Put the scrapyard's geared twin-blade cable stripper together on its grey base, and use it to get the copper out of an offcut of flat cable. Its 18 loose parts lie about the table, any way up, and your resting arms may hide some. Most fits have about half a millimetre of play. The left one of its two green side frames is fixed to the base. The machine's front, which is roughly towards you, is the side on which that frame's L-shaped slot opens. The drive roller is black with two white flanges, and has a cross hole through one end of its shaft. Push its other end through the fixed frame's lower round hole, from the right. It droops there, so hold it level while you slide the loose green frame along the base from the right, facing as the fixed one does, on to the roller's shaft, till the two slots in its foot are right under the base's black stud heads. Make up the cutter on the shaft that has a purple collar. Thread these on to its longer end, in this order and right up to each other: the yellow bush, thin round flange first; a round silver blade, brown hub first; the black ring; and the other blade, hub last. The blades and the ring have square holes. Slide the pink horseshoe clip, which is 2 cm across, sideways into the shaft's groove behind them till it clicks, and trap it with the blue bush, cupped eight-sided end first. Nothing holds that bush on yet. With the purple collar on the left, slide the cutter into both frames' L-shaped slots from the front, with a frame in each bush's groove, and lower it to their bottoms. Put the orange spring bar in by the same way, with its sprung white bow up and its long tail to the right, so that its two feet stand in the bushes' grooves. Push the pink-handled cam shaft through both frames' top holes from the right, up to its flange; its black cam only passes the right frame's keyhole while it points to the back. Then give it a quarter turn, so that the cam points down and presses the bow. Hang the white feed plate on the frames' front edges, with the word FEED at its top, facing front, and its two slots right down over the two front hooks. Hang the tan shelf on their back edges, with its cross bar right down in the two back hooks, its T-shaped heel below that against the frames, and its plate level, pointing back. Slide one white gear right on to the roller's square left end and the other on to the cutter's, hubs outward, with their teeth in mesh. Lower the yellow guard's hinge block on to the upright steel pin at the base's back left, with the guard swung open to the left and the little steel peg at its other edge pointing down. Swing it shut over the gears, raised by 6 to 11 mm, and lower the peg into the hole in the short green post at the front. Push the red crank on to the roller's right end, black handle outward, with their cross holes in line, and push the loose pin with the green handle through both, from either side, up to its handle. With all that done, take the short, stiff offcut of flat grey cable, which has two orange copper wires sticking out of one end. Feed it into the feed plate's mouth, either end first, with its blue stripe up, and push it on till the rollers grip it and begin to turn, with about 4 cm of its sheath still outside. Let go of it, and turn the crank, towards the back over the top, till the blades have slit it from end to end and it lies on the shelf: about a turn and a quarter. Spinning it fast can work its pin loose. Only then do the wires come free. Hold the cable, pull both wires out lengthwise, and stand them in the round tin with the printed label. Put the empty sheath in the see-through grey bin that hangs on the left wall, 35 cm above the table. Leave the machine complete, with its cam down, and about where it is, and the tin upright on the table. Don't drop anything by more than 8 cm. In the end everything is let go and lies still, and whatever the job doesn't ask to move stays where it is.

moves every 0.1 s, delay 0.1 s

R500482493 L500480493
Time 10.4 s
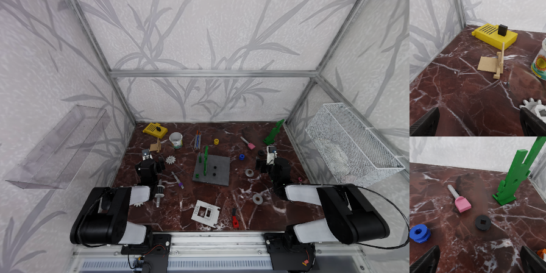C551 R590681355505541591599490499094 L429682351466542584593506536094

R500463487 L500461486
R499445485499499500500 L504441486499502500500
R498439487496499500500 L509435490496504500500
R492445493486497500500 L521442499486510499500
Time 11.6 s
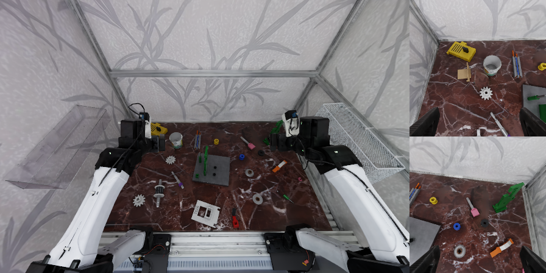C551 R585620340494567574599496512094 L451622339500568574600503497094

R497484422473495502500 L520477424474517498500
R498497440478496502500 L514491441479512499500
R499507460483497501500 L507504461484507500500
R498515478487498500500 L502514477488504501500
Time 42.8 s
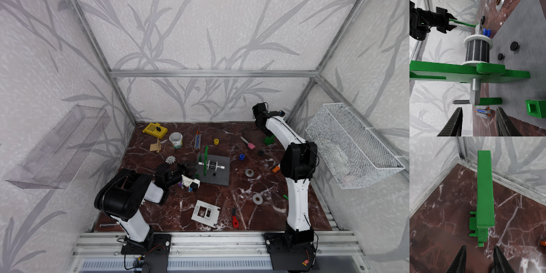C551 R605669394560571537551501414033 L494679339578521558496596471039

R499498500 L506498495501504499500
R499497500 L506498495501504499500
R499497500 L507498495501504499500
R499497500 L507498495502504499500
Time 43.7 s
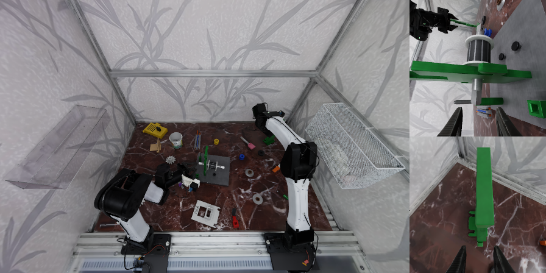C551 R605669394560571537551501414033 L494679339578520559496596472039

R499496500 L506500495500504499500
R499496500 L506500495500504499500
R500496500 L505500495500504499500
R499496500 L505500495500504499500
R499496500 L506500495500504499500
R499496500 L505500495500504499500
R499496500 L505500495500504499500
R499496500 L505500495500504499500
R499496500 L506500495500504499500
R499497500 L505500495500503499500
R500497500 L505500496500503499500
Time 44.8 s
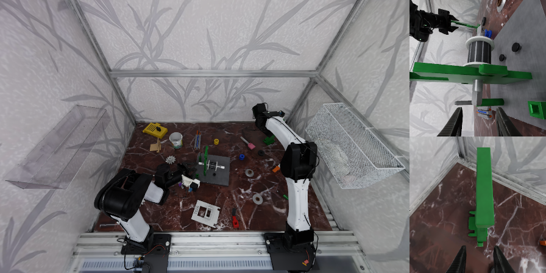C551 R605669394560571537551501414033 L494679338579520558496596472039

R500497500 L504500497
R500497500 L504500497
R500497500 L504500497
R499497500 L504500497
R499497500 L503500497
R500497500 L504500497
R500497500 L503500498
R500497500 L503501498
R500497500 L502501498
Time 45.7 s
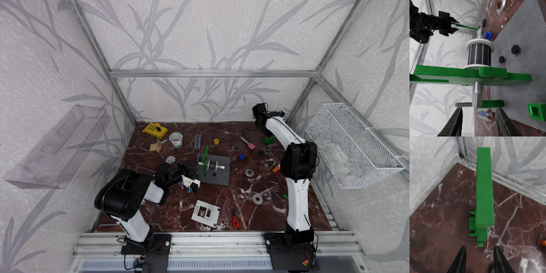C551 R605669394560571537551501414033 L495679338580520557496596472039

R500497500 L509502504501503501490
R499497500 L514503508501504502490
R500497500 L517503511501505502494
R500497500 L515504511501504502500
R500497500 L512506508499503503500
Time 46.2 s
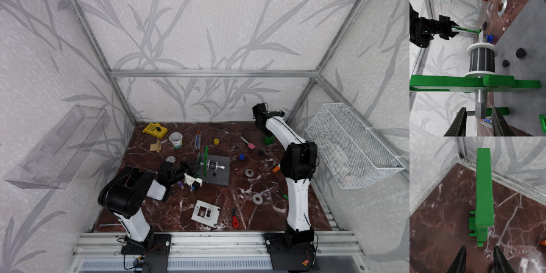C551 R605669394560571537551501414033 L499678341582519554494597475030

R500498500 L510507506499502503500
R500498500 L509506506499502503500
R500498500 L506507506
R499498500 L506508506
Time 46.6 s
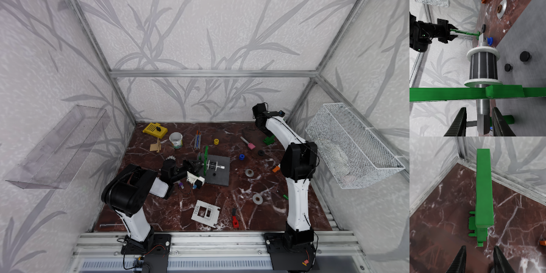C551 R605669394560571537551501414033 L502679342583521552492597475030

R500498500 L507508506
L507507506
L505505506
L502504505
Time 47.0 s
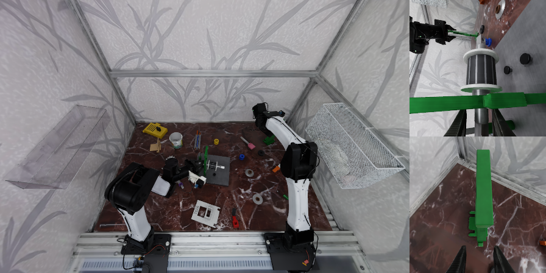C551 R605669394560571537551501414033 L504680343583521551491596475030

L501504504
L501504503
L501504503
L501504503
L501504503
L501504503
L501504502
L501503501
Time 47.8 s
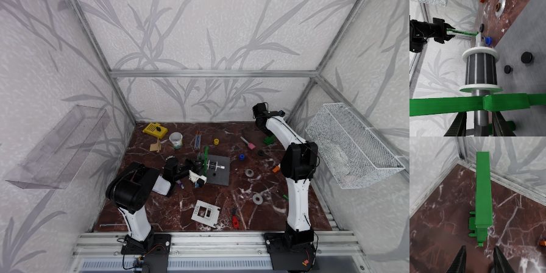C551 R605669394560571537551502414033 L504680344583522552491596474030

hold
hold
L500500500500500500478
L500500500500500500478
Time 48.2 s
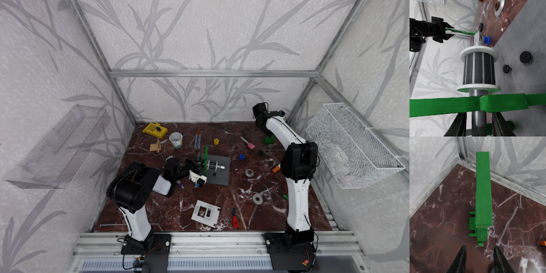C551 R605669394560571537551502414033 L504681344582522552490596474018

L500500500500500500489
L500500500500500500493
L500500500500500500493
L500500500500500500493
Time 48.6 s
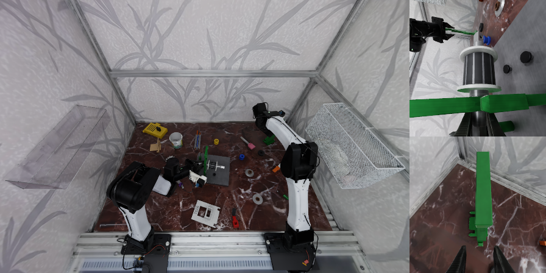C551 R605669394560571537551502414033 L504681344582522552491596474016

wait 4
L500500500500499498490
L500501500500498497490
L500501500499496495490
L500501499499495494490
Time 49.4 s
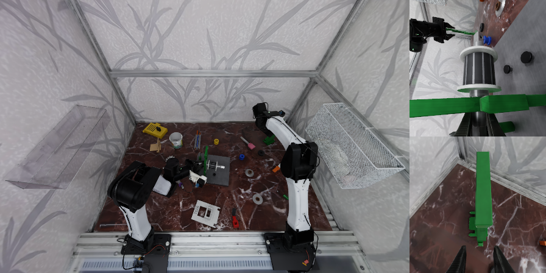C551 R605669394560571537551502414033 L504681344583520553493597475016

L500500499498496495490
L500500499498497497490
L500500499498498498490
L500500499499498498490
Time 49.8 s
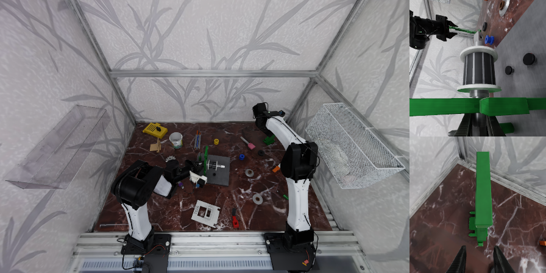C551 R605669394560571537551502414033 L504681344582518554495596474016

hold
hold
hold
hold
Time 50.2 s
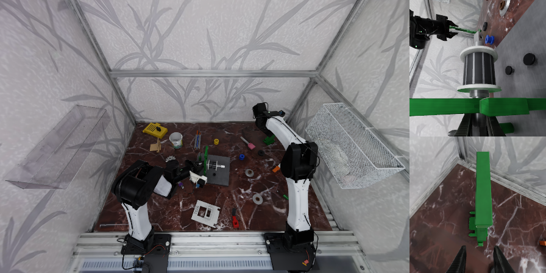C551 R605669394560571537551502414033 L504681344582518555496597474016

hold
hold
hold
hold
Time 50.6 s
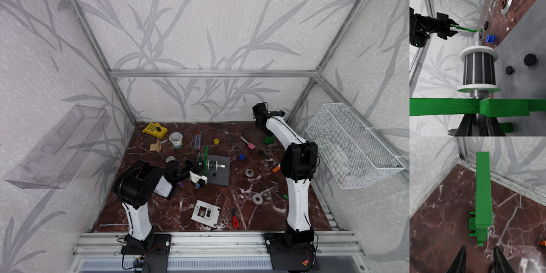C551 R605669394560571537551502414032 L504681344581518556497596473016

hold
R506505503500500500491
R510508506500501499491
R513511507499501499495
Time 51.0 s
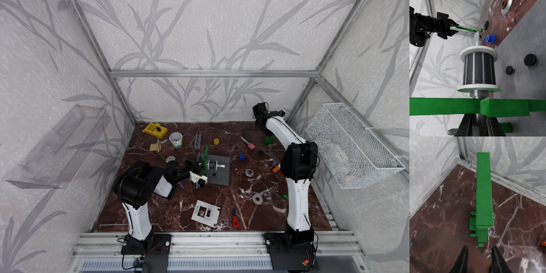C551 R605668394560570538551502414024 L504681344581518556497596473016

R514513507
R511515507
R508517508
R506519507
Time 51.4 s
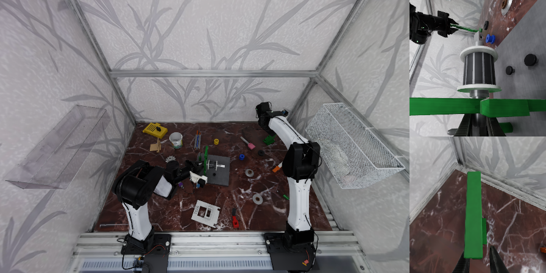C551 R610668395561570538550503413024 L504681344581518556497596473016

R506522507497499499500
R506525507497499500500
R505527506496499500500
R504528504495499500500
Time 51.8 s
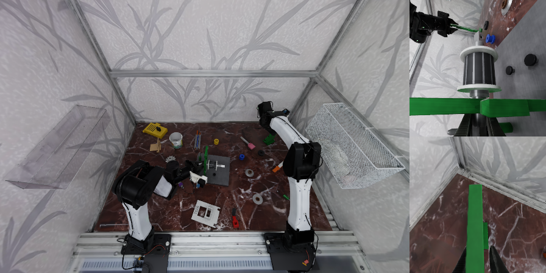C551 R611667397561568540550505413024 L504681344581518556497596473016

R501527503495499500500
R500526502495499500500
R499526501494499500500
R499526501494499500500
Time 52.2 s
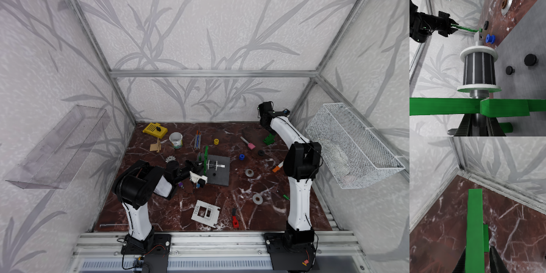C551 R612668397561568540550505414024 L504681344581518556497596473016

R499526501494499500500
R499525501494499500500
R499525501494499500500
R499524501495499500500
R499524501495499500500
R499524501495499500500
R500524501494499500500
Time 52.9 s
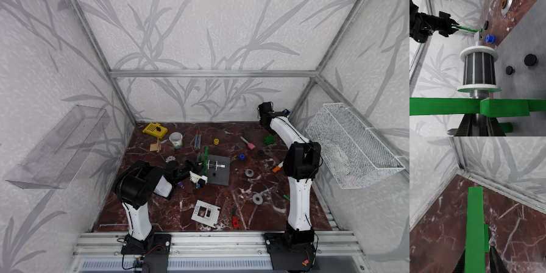C551 R612669397562568539550505414024 L504681344581518556497596473016

R499523501494499500500
R499521501495499500500
R500515501496500500500
R500511501
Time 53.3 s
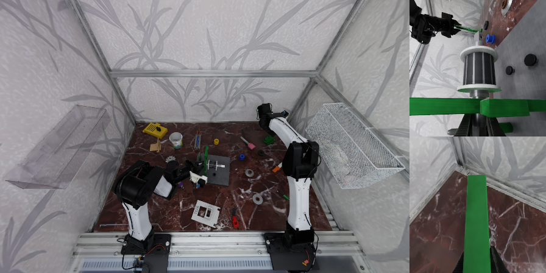C551 R612672397562569538550503414024 L504681344581518556497596473016

R499511501
R499511500
R500511500
R499511501
R500510501
R499510501
R500510501
R499510501
R499511501
R500510501
R499511501
R499511501
R500511501
R499510501
R500511501
R500510501
R499510501
R499510501
R499510501
R500513501
R499515501
